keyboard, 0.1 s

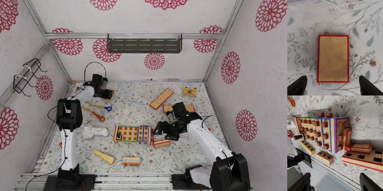R 83 754 337, -60 80 4, 80 60 -5, 83. L -298 844 698, 10 87 49, 98 0 -20, 87. Camera 890, -1 77 63, 100 1 0

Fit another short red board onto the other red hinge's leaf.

R> x1 L> f4 w3
